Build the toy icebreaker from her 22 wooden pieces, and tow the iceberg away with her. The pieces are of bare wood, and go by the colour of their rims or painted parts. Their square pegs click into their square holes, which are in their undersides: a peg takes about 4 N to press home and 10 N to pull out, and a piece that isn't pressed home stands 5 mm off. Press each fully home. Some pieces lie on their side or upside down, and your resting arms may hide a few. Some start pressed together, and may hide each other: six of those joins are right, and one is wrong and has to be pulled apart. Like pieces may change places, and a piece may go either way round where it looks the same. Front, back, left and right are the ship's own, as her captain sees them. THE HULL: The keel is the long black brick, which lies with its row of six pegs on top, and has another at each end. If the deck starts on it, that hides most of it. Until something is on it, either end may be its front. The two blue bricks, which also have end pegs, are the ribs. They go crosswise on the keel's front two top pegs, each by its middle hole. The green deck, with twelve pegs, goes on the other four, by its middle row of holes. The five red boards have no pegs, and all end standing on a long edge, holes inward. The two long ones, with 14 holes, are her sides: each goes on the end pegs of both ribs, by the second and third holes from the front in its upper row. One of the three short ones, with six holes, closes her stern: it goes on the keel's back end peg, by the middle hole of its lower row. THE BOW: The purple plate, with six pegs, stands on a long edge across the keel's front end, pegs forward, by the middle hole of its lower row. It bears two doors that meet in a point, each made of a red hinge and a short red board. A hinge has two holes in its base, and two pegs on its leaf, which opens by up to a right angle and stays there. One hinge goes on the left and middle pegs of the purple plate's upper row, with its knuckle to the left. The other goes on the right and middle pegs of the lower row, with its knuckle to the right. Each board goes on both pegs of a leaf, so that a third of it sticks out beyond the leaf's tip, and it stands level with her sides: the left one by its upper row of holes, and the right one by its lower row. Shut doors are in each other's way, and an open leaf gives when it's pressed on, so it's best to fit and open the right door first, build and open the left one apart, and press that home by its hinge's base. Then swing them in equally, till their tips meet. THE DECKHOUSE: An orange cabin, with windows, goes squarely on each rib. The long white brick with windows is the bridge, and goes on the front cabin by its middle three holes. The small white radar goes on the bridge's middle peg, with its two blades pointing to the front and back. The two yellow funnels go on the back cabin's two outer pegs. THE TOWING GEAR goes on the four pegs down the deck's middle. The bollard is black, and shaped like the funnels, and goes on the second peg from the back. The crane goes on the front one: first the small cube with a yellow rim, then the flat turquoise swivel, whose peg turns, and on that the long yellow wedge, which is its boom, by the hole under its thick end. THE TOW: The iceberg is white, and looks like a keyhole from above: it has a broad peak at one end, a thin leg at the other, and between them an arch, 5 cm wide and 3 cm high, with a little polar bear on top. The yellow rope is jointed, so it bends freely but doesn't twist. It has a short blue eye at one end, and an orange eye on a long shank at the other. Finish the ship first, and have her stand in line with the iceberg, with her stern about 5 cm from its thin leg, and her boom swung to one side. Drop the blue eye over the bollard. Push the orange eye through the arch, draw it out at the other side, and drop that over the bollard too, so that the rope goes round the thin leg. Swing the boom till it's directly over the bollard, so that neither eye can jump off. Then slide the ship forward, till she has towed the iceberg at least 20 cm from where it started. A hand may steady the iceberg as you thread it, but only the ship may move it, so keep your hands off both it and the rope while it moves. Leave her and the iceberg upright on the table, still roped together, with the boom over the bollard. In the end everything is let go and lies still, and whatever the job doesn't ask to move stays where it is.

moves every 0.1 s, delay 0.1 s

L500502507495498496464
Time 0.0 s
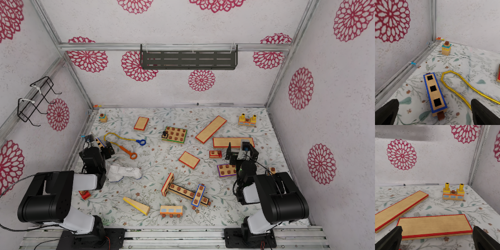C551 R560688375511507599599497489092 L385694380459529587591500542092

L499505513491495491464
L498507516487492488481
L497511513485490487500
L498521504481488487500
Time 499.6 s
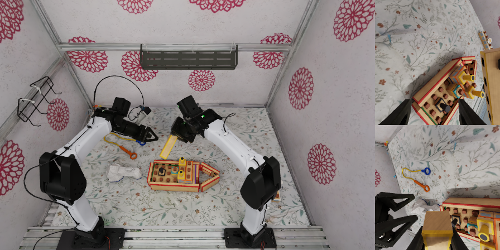C551 R482664370452582530580555478031 L458676377567573514564453439061

R502528476486494479490 L472528515510511516500
R503527475487493478490 L471526516510511517500
R501522479490493482490 L474521516509510514500
R501522478491493482490 L475526517508510514500
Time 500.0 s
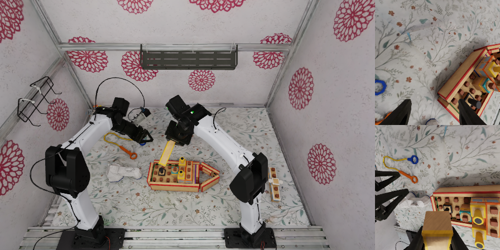C551 R480667363464591519589540479031 L450684383557580515563468429061

R504524479491493482490 L476530517507511514500
R503524480491493482490 L476533520507511514500
R503527479491492482490 L475536522506511514500
R504529478491492481490 L475537523506511514500
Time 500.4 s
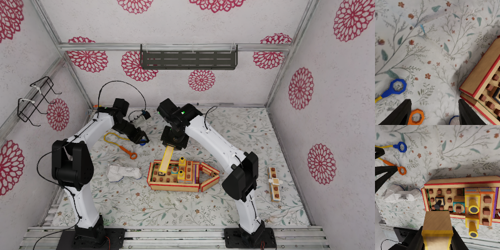C551 R480669358473596513594529482031 L445693388550586515560478423061

R505529478492492481490 L475536524507512514500
R505524484493494485490 L481526517506509511500
R507527485494494485490 L481525515505509511500
R507528487494494486490 L481524515505509510500
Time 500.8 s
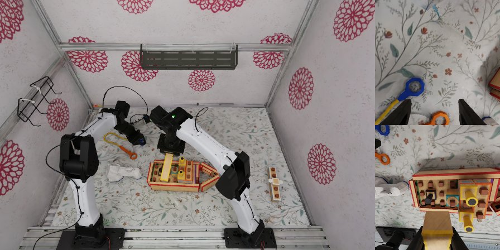C551 R480674351485599506598515487031 L438704394540591514553489416061

R507531487494494486490 L481526516504509510500
R507534487493494486490 L481526513503508509500
R507533488494495486490 L484522509502507508500
R507531493495496488490 L489512506502505505500
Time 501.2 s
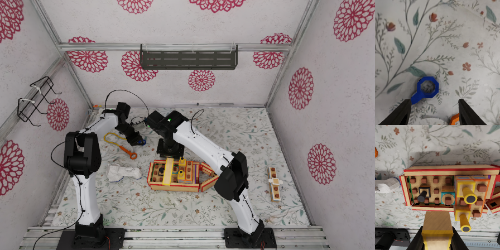C551 R480678348492600504599508492031 L434712397533593514547496412061

R508530495496497490490 L494505504502503503500
R508529497496498492490 L496502503
R506526499497499494490 L497502502
R504520501498499496490 L497501501
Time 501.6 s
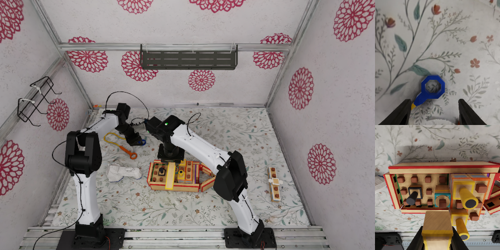C551 R482684347498600500600502493031 L433713398532594515545499411061

R504517502499499497490 L497502500
R505516501499499497490 L498502500
R505512501499499497490 L498502499
R504507501 L499502499
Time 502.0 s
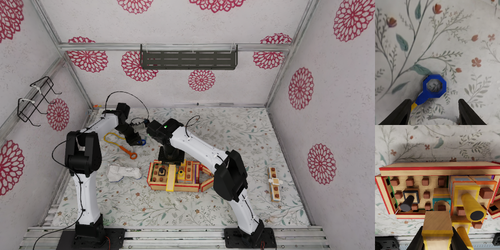C551 R482688347499600500600501493031 L432713399531594515545499411061

R504503501
R504503501
R505503500499499497490
R505503500499499497490
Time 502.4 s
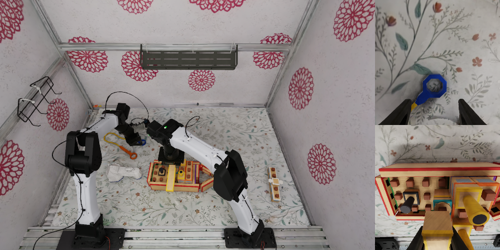C551 R482689347499600500600501493031 L432713399531594515545499411061

R505503500499499497490
R504503499
R503503498
R503503498
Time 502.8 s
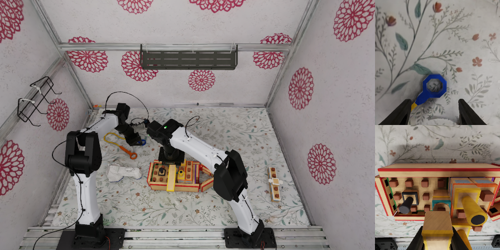C551 R482689347500600500600500494031 L432713399531594515545499411061

R502503499
R501503500
R500503500
R499503500
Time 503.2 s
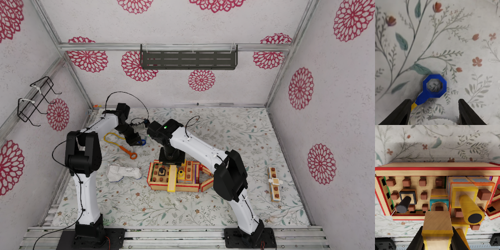C551 R483689347501600500600499494031 L432713399531594515545499411061

R499502500
R499503500
R499502501
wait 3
R499498500
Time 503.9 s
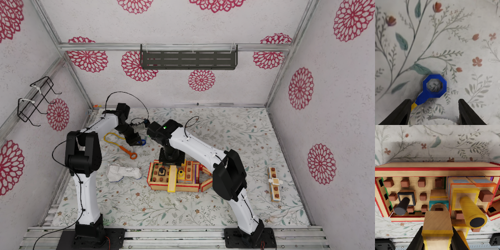C551 R483690347501600499600498494031 L432713399531594515545499411061

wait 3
R502500500
R504501500
R504501500
R503501499
R502500500
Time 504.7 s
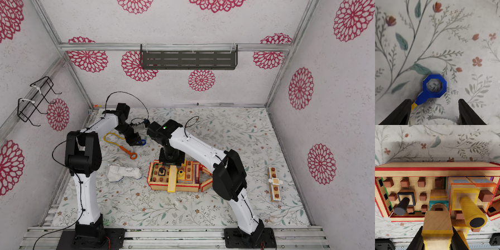C551 R483690346502600499600498494031 L432713399531594515545499411061

R502500500
R501498500
R500497501
R500497501
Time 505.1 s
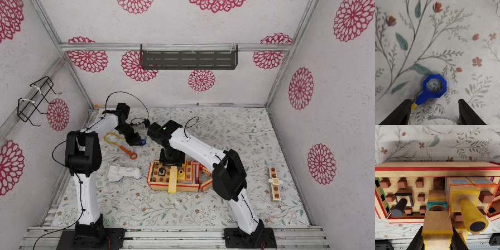C551 R483691346503600498600497494031 L432713399531594515545499411061

R500497500
R500498500
R500499500
hold
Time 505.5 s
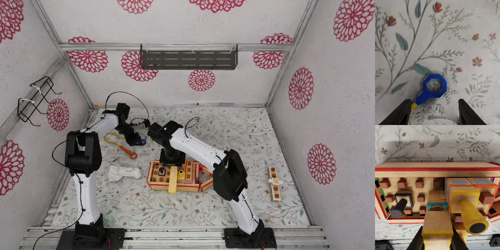C551 R484691346502600499600498495031 L432713399531594515545499411061

hold
R500497500
R500497500
R500497500
R500498500
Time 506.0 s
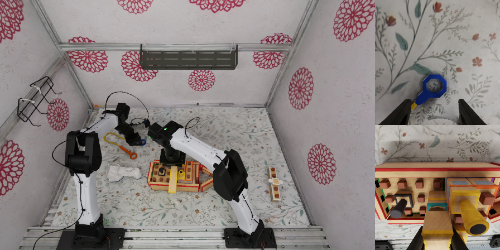C551 R484691346502600499600498495031 L432713399531594515545499411061

hold
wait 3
R500503500
R501506500
R502511500498500499490
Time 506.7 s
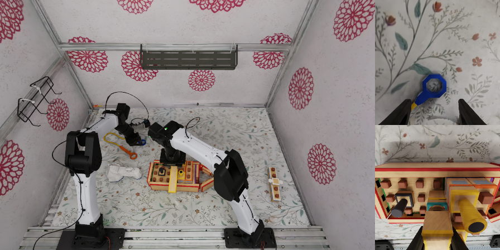C551 R484691346501600499600499495031 L432713399531594514545499411061

R503516499496500498490
R504519498495500496490
R505523497494500494490
R506523497494500494490
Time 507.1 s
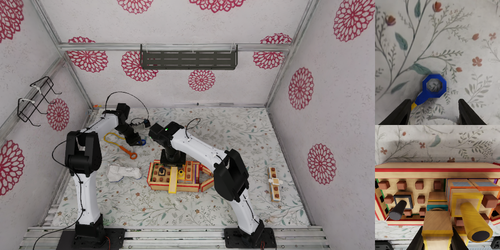C551 R484693346500600498600500495031 L432713399531594514545499411061

R506522497494500494490
R506522497494500494490
R504516498496500495490
R503512499497501496490
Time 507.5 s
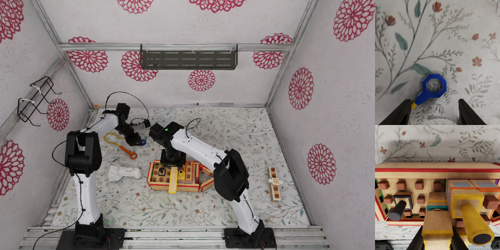C551 R484693346500600498600500495031 L432713399531594514545499411061

R502506500499501498490
R500500501500501500490
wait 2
R501503501
R500503501
R500503501
R500503501
R501503501
R500503501
R500503501
R500503501
R500503501
R500503501
R500503501
R502510500498500497490
R503516498496500495490
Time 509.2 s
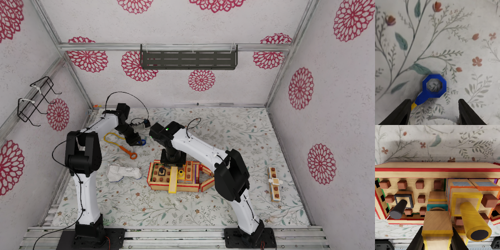C551 R484692346500600498600500495031 L432713399531594514545499411061

R505523497495500493490
R507528496494500491490
R507526495494500492490
R507526495494500492490
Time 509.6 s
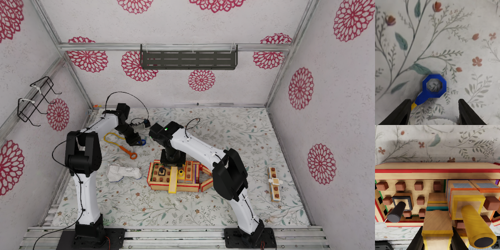C551 R484693347501600497600499495031 L432713399531594514545499411061

R507526495494500492490
R505520496496500495490
R504513497498500497490
R502506498500500499490
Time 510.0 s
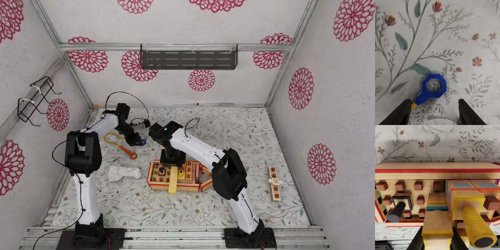C551 R484693347501600496600498495031 L432713399531594514545499411061

R500498500501500501490
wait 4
R501499500501500501514
R500499499501500501514
R500499499501500501512
R499495500
R499494500
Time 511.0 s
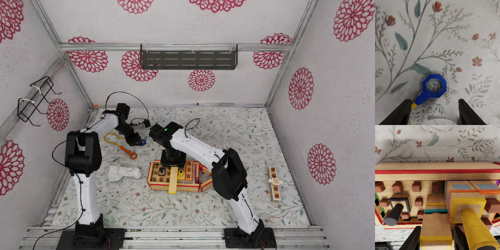C551 R484695347502600496600498494043 L432713399531594514545499411061

R499494500
R499485500
R499475500
R499468500
R502465498498500498500
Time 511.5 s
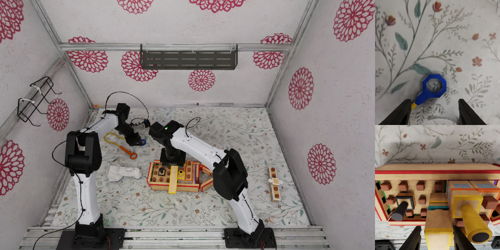C551 R483690348499600499600501494043 L432713399531594514545499411061

R519473492499498499500
R534482487500496500500
R542491484500495500500
R540488495505491503500
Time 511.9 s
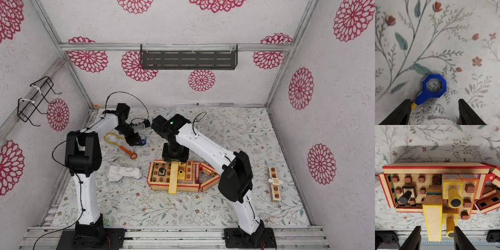C551 R488682346497600500600503494043 L432713399531594514545499411061

R535491505507487505500
R535500510506484503500
R534507517504482500540
R532510521503480499540
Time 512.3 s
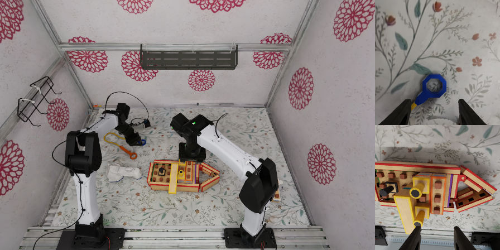C551 R504678347493600506600507502061 L432713399531594514545499411061

R532512523503478497530
R521509515502482498509
R522508513502481498505
R526507513501480498500
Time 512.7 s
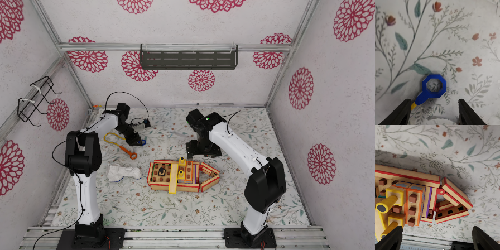C551 R514682354494600508599504515090 L432713399531594514545499411061

R534509514501478497500
R525507511500483498500
R525508508500482498500
R527508507500480498500
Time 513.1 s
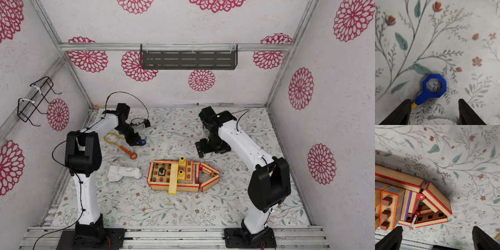C551 R525684359496600508596501528091 L432713399531594514545499411061

R534511508500478497500
R526508506500483498500
R526508505500482498500
R528508503499480499500
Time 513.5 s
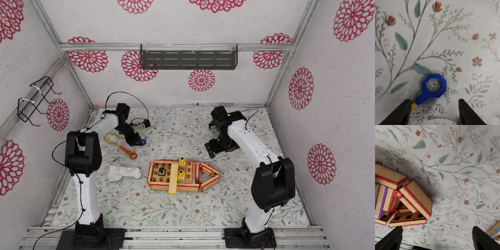C551 R536687361498600508591498541091 L432713399531594514545499411061

R535510503499478498500
R526508502499483499500
R525508499499481499500
R527509498499479499500
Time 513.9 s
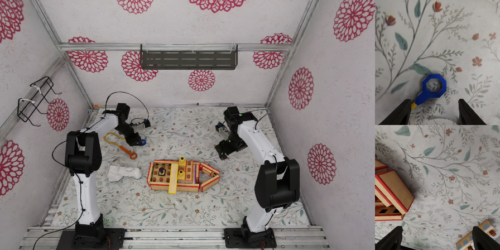C551 R547689362500600508585496552091 L432713399531594514545499411061

R534511496498478499500
R539512495498478500500
R537512493498476500500
R535512492498475500500
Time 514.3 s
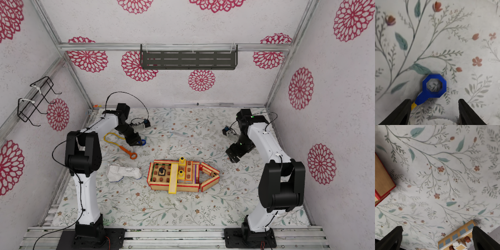C551 R561693361501600507576495565091 L432713399531594514545499411061

R534511489498474500500
R534512487498474500500
R532512486497475500500
R532512484498474500500
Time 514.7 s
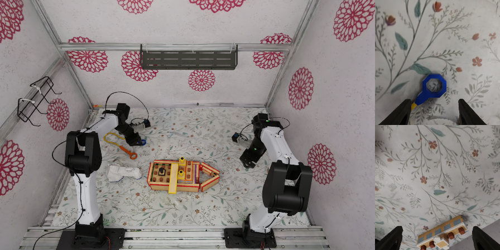C551 R575696357503600505563494578091 L432713399531594514545499411061

R531513482498474501500
R529512480497475501500
R528512479497475502500
R525512478497474502500
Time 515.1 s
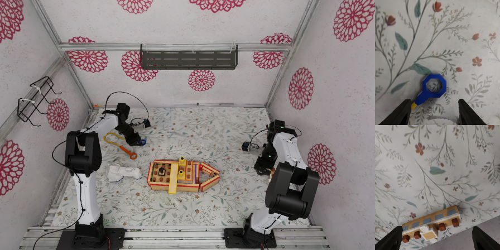C551 R587700351503600504548495588091 L432713399531594514545499411061

R522512477497476502500
R513508484498480502500
R508507487499482503500
R506507488499484503500
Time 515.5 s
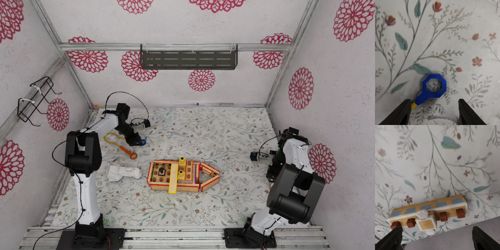C551 R594702345504600503535496594091 L432713399531594514545499411061

R505507486498486504500
R504506487498487504500
R502506490498489504500
R499506491498490504500
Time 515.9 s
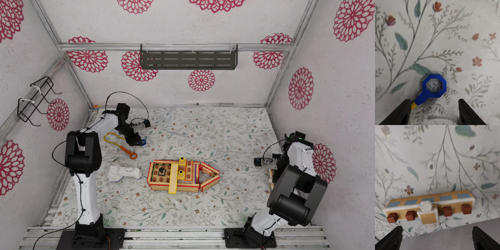C551 R599704342504600503525496597091 L432713399531594514545499411061

R498505491498491504500
R498505491498492504500
R499504491498492504500
R498504492498493504500
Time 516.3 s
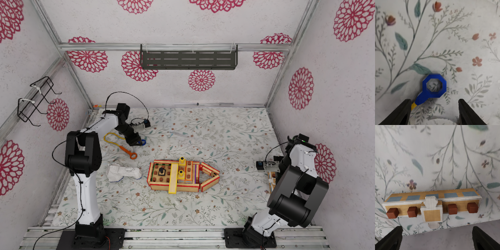C551 R600705340504600503519497598091 L432713399531594514545499411061

R495504494498494504500
R493503496498495504500
R492503497498496504500
R493502497498497504500
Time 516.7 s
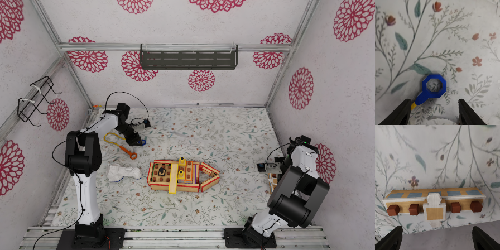C551 R601705339504600502517497599091 L432713399531594514545499411061

R493502497498497504500
R493502497498498504500
R493502497498499504500
R494502497498499504500
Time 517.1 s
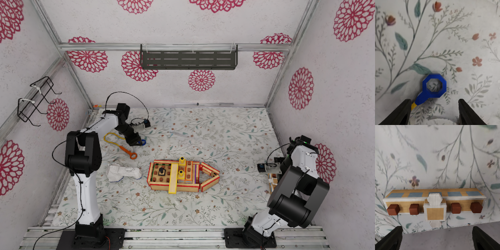C551 R601705339503600502515497599091 L432713399531594514545499411061

R495502498499500503500
R497502499
R498502499
R499502499
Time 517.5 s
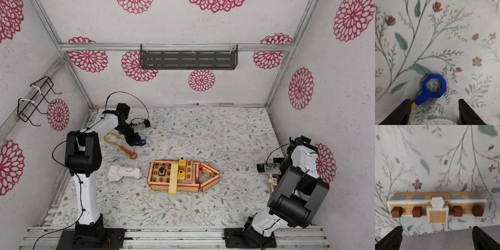C551 R599705338500600502515498599091 L432713399531594514545499411061

R500502499
R500502500
R500502500
hold
hold
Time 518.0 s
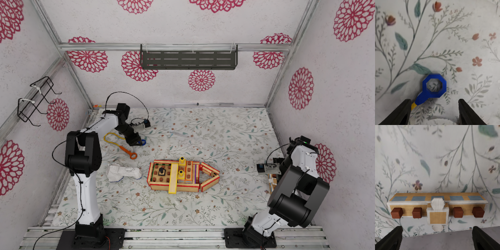C551 R599706338500600501515499599091 L432713399531594514545499411061

hold
R500506500
R500511501
R501513502
R503512505
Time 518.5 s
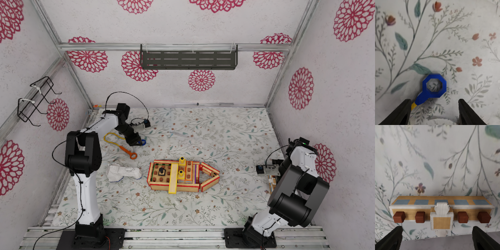C551 R598708337498600499514501599091 L432713399531594514545499411061

R504509507502500498500
R504508507503499498500
R505508507503500498500
R504509506503500498500
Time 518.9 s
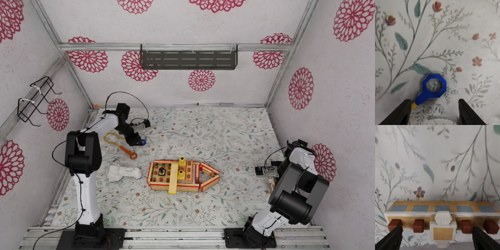C551 R598711337498600499514501599091 L432713399531594514545499411061

R504507506
R504503506502500498500
R504500506502500498500
R504499505
